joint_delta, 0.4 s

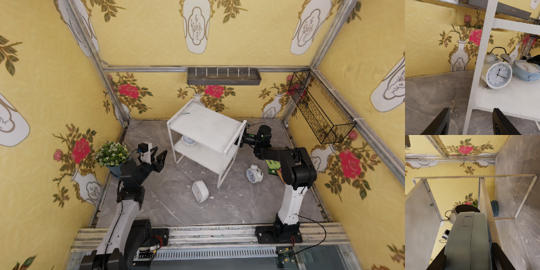R joints 6 116 62 53 -67 91, 451 -100 194, 29 96 -1, -2 0 -100, 41. L joints 3 49 23 21 30 -5, 315 240 242, 89 -45 -7, -44 -89 14, 50. Camera -130 61 894, 64 -2 -77, -2 -100 1

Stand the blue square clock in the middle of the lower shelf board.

R500497504505503508459 L500500500500500500501
